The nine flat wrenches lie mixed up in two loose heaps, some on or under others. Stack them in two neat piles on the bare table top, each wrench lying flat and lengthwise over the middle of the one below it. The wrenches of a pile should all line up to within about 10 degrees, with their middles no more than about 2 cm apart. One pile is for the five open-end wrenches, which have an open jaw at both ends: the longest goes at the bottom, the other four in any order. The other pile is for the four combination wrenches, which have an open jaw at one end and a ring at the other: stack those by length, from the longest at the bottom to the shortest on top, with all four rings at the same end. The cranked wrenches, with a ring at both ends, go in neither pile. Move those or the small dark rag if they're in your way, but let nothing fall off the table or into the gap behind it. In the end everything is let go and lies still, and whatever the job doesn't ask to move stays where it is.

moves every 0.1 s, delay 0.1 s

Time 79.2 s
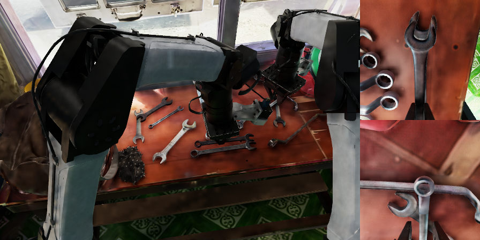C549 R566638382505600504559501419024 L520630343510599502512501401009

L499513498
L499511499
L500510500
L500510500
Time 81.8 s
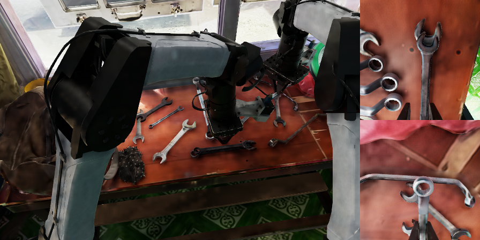C549 R566629384505600506560502420008 L521628344509600501515499401022

R499493494495457497493 L466485518499487503500
R499496496495451497493 L465488520500488503500
R499496499497448497493 L466491521501489503500
R500496500497447497493 L467492522501490502500
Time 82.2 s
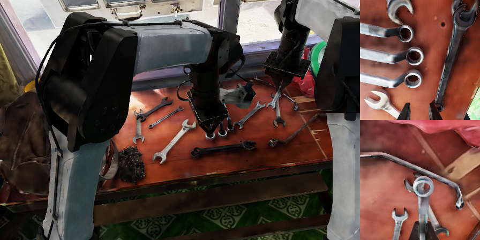C549 R567627382505600503590497456008 L512626351507600499529497404022

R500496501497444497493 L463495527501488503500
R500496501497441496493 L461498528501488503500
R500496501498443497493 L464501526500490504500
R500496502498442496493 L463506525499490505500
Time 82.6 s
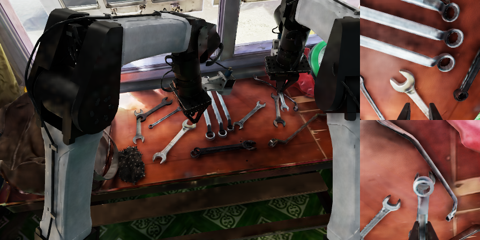C549 R567627382506600502600494500008 L503625359507600501540498408022

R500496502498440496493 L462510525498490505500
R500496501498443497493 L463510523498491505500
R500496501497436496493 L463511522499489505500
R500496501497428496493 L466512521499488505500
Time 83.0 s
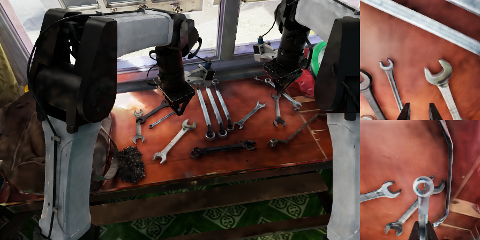C549 R568627383506600503585493553008 L493628368504600501550498414022

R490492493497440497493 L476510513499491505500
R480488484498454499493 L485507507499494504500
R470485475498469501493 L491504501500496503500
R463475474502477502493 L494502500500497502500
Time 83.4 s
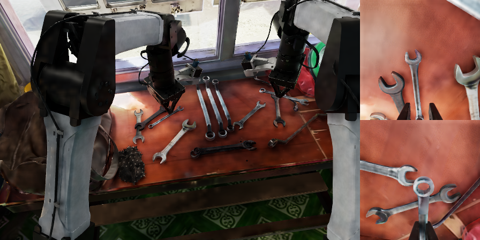C549 R566630378507600497544500590008 L487631373502600500557499418022

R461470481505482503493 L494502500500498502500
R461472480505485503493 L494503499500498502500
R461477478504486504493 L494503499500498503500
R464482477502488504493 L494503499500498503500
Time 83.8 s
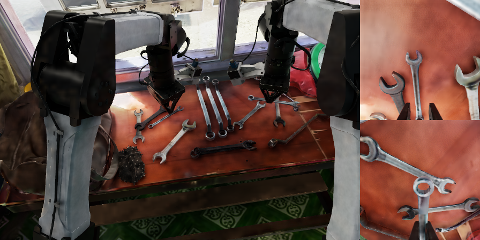C549 R557625372507600499531499595008 L487631373502600500557499418022

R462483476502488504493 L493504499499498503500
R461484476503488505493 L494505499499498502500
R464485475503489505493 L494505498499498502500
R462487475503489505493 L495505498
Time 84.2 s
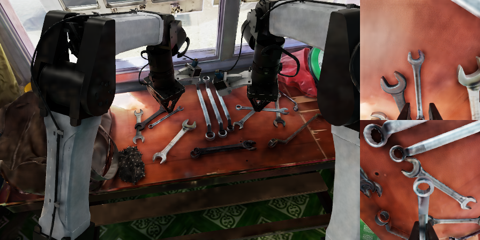C549 R547624363506600497519501598008 L487631373501600501558500419022

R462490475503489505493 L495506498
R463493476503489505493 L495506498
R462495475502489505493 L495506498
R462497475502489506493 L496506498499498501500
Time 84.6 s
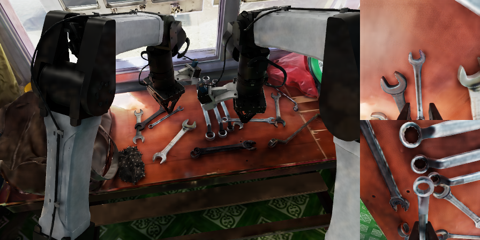C549 R535625354505600497507503600008 L486632373501600501559500419022

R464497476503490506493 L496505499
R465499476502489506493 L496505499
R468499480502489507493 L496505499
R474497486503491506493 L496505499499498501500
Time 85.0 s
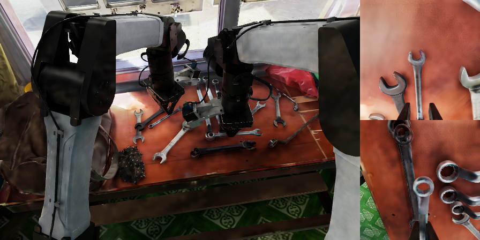C549 R526629346503600496495504600008 L486632373501600501559500420022

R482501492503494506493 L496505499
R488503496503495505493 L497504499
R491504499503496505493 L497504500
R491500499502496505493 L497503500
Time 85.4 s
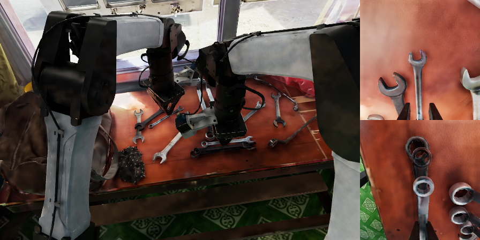C549 R524632344502600496492504600008 L486633373501600500560500420022

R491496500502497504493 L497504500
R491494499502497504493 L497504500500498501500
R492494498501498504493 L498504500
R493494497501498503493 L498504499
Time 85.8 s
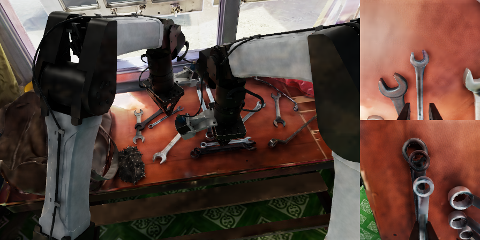C549 R523633345501600498490502600008 L485634373500600500561500421022

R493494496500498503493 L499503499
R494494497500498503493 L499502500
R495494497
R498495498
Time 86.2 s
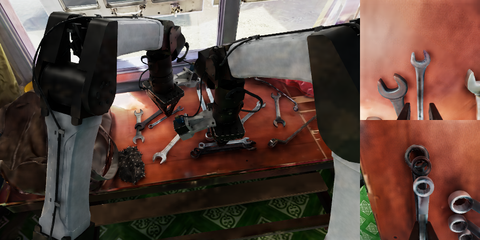C549 R522633344498600498489502599008 L485634373500600500562500421022

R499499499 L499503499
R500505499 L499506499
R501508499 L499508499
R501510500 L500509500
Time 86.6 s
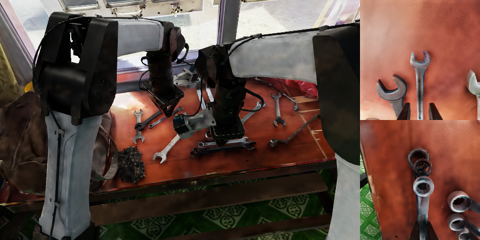C549 R521632343497600498488502599008 L485636373499600500562500421022

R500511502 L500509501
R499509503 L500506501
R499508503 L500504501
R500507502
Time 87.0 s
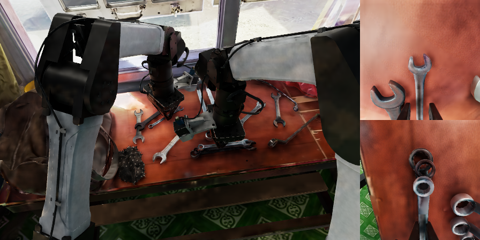C549 R521633344497600499488501599008 L485638373499600500562500421022

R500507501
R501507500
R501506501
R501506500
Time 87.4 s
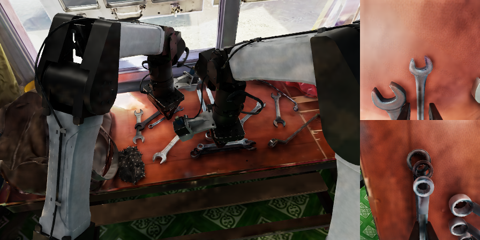C549 R521634344497600499488501599008 L485638373500600500562501421022

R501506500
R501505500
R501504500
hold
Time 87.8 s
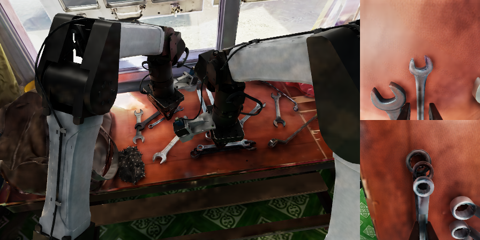C549 R521635344497600498488502599008 L485638373500600500562500421022

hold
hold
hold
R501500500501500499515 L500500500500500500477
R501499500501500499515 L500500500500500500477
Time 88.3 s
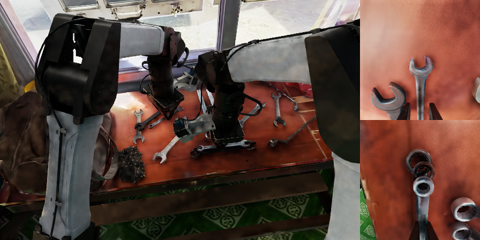C549 R521635344497600498488502599009 L485638373500600500562500421008

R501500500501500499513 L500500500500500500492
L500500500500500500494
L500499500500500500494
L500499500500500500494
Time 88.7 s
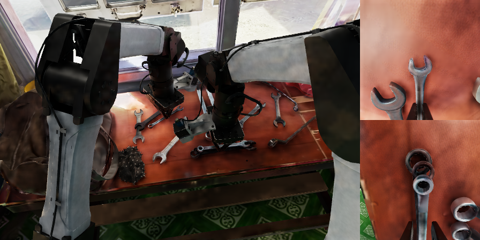C549 R522635344498600498488502599021 L485638373499600500562500421007

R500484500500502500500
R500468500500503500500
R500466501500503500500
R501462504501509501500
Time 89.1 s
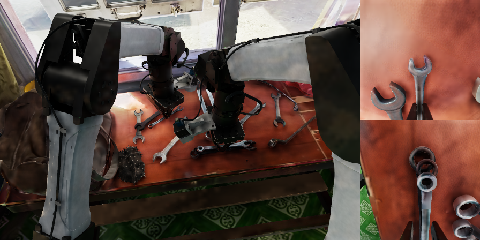C549 R522633344499600497489503599021 L485638373499600500562500421007

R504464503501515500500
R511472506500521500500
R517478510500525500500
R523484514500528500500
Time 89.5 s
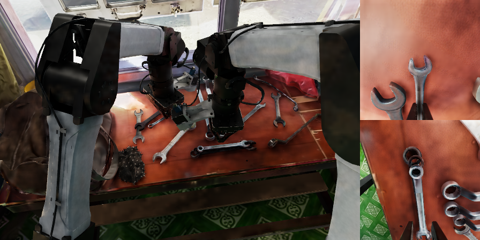C549 R522626345499600497502503600021 L485638373499600500562500421007

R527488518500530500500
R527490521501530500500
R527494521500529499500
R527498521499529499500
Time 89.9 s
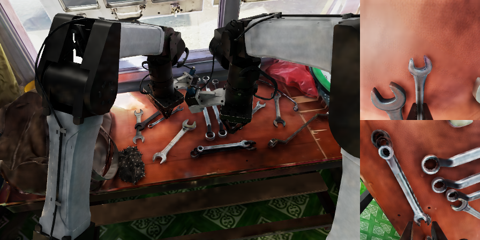C549 R530624349498600498527502596021 L485638373499600500562500421007

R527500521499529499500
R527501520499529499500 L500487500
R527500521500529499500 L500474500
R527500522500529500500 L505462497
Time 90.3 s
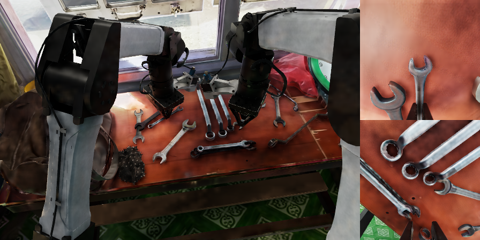C549 R538625355499600498552502586021 L485637372499600499562500421007

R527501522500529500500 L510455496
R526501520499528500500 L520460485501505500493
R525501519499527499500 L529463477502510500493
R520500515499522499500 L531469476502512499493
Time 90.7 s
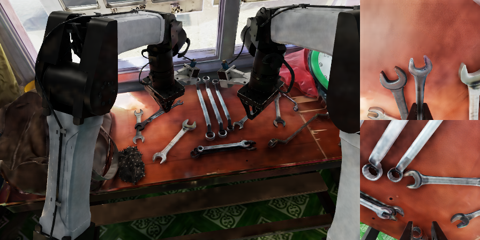C549 R545626360499600498572502569021 L487630371498600497561499421007

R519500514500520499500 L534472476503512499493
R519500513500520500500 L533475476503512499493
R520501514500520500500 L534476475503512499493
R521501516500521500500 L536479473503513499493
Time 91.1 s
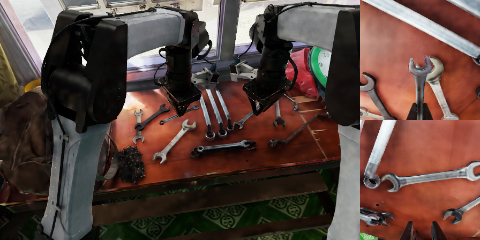C549 R550627364499600498584502555021 L497626363496600497551499414007

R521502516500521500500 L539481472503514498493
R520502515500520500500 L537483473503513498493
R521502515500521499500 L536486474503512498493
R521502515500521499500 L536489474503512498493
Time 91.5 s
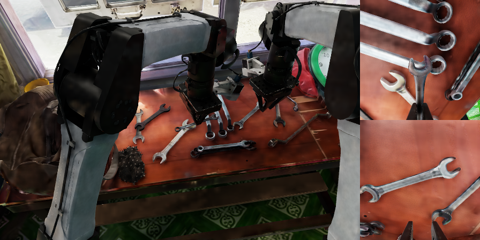C549 R556628368499600498593502536021 L509625353495600497537499407007

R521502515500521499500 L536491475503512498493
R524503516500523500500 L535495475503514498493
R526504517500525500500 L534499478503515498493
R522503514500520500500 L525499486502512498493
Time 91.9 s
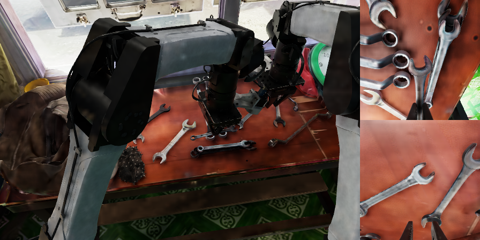C549 R561630372499600498598502517021 L519625344495600498524499403007

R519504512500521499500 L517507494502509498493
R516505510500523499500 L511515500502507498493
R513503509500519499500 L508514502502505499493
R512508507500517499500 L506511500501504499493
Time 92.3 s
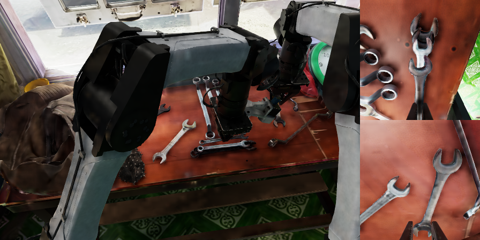C549 R564632375499600498600501499021 L522628342495600499518500402007

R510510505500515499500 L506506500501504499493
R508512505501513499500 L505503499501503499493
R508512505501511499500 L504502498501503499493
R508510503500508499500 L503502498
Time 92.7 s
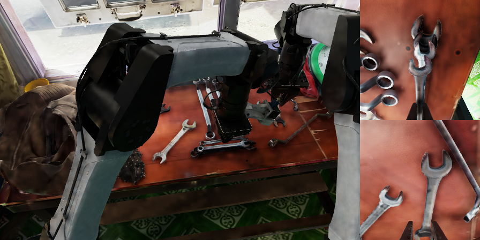C549 R565634375499600498599501490021 L523629343495600500517500401007

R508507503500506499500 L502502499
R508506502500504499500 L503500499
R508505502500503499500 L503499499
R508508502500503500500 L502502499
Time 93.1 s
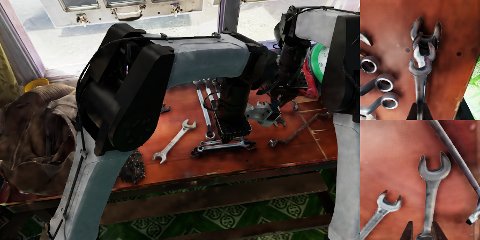C549 R565635376499600498599501486021 L523630343496600500515501401007

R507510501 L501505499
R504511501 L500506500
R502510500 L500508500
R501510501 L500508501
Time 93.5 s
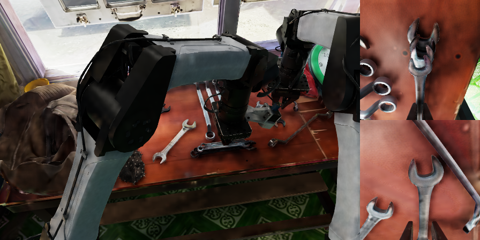C549 R567637376499600498599501484021 L523631343496600500515501401007

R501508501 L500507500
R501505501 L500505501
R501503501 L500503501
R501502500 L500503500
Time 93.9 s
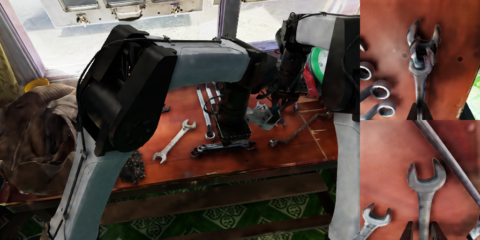C549 R567639376499600498599501484021 L524632343496600501515501401007

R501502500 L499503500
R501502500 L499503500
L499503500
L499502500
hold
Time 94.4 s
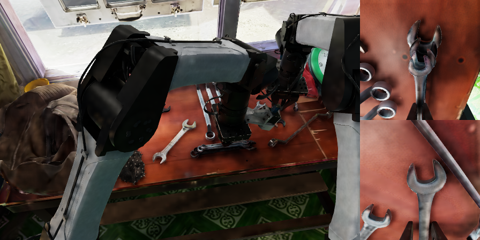C549 R567639376499600498599501484021 L524633343496600501515501401007

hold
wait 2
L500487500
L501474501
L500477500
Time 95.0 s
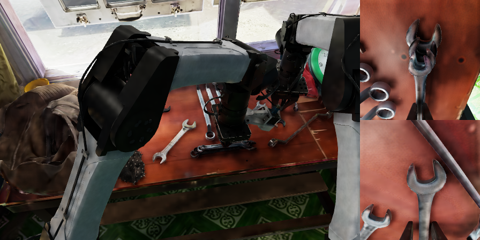C549 R567639376499600498599501484021 L523632343495600500515500401007

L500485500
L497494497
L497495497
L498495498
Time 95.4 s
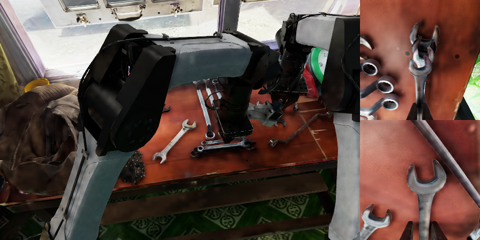C549 R567639376499600498599501484021 L524629343496600500515501401007

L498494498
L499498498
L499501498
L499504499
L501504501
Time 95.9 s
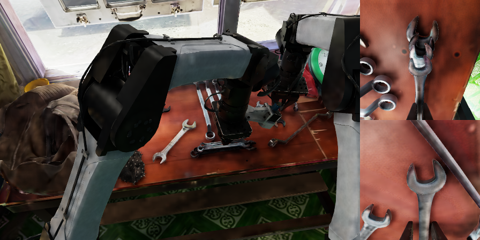C549 R567639376499600498599501484021 L523631342494600499515500401007

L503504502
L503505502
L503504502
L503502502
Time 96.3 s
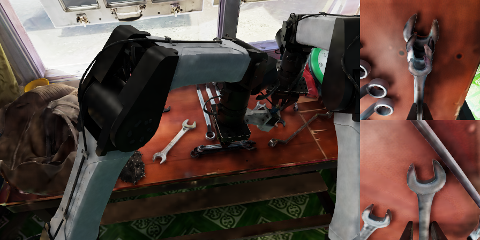C549 R567639376499600498599501484021 L523633342494600499515500401007

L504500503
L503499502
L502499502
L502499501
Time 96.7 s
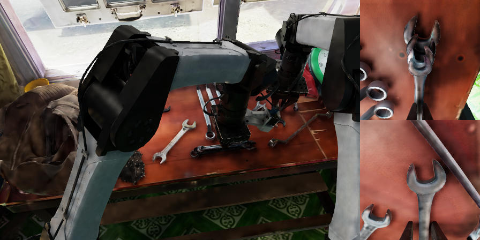C549 R567639376499600498599501484021 L523633342495600500515500401007

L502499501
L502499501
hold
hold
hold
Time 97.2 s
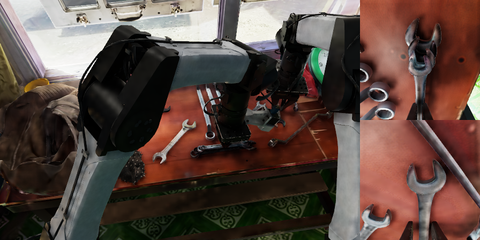C549 R567639376499600498599501484021 L523633343496600500515501401007

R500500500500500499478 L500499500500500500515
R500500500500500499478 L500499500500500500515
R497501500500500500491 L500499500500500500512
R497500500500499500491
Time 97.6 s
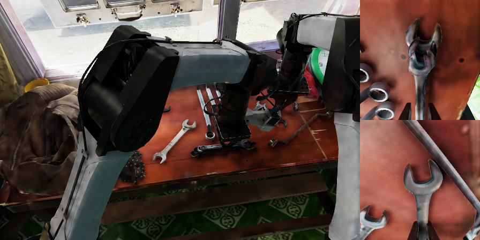C549 R568639376500600498599500483009 L523633343496600500515501401020

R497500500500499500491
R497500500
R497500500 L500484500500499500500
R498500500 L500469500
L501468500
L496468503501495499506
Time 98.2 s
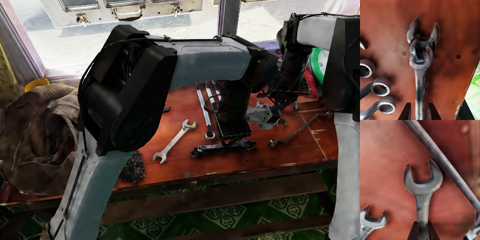C549 R568639376500600498599500483010 L524629343496600500515501401020

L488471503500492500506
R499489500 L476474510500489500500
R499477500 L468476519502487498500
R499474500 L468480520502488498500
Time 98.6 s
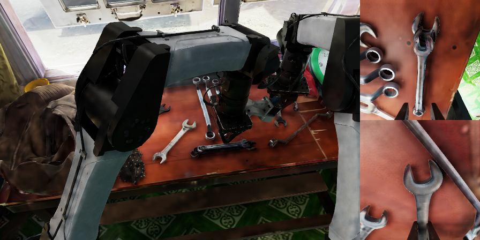C549 R568639376499600498599500483010 L520624345495600499522501402026

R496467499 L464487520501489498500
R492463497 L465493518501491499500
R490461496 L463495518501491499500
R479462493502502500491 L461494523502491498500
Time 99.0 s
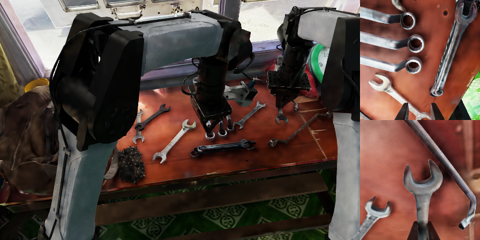C549 R567635375499600495599500483010 L508623350494600498534500406026

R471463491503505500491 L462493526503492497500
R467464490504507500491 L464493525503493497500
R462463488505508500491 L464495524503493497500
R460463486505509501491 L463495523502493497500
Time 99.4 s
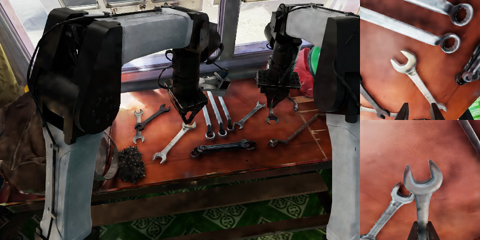C549 R557632373500600494598499480010 L496623358495600498544501410026

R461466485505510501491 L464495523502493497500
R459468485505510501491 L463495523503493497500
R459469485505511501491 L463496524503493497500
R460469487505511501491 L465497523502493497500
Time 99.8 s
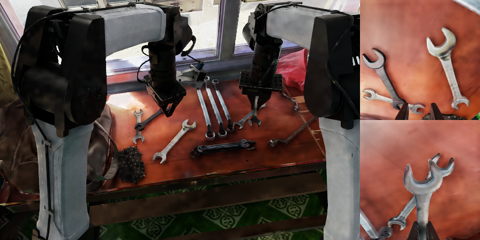C549 R546630369500600493597498474010 L485623364496600499551501414026

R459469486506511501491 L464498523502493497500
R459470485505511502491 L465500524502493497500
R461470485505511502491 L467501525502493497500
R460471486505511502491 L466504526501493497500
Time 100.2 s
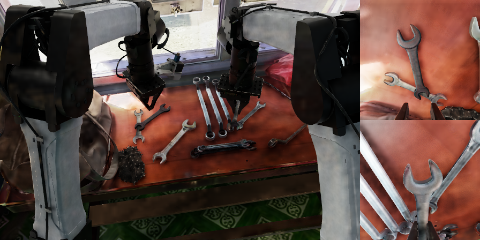C549 R533629365501600494594497467010 L472622370497600500560502420026

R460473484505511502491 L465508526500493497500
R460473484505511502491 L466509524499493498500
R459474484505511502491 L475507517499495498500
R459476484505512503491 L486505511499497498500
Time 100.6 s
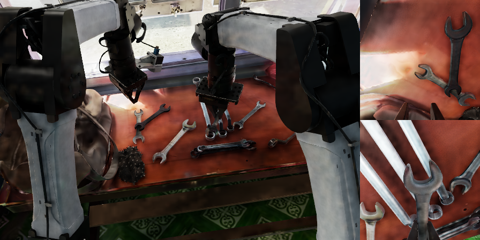C549 R518628359501600494591496459010 L460624379497600501568503427026

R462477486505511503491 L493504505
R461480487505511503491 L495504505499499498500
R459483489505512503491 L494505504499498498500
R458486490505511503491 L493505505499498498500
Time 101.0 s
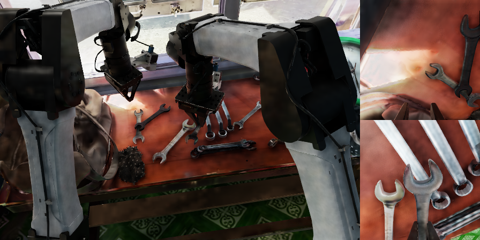C549 R506628354501600495588496452010 L458624380497600501569503427026

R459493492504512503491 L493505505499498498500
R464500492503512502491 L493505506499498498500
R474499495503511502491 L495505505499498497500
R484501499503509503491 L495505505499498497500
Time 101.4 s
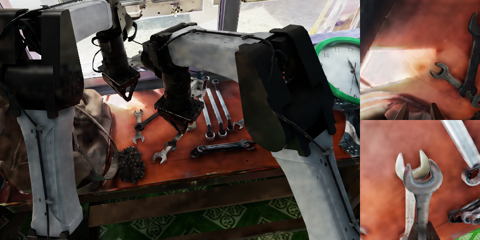C549 R495632350502600495583496445010 L456625380497600501570503429026

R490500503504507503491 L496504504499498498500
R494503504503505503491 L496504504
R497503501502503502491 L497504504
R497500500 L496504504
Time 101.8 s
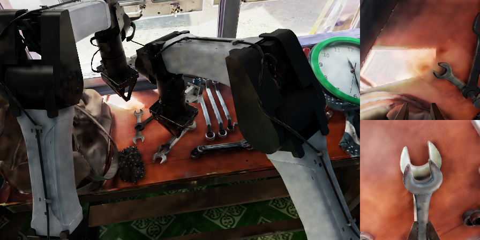C549 R493635350500600497580498440010 L456625381498600501570502429026

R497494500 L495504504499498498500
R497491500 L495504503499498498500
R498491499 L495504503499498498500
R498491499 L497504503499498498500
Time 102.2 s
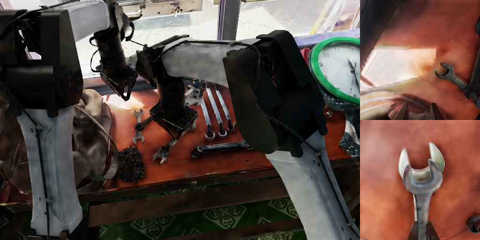C549 R493636351500600498580499440010 L455625381498600501571502430026

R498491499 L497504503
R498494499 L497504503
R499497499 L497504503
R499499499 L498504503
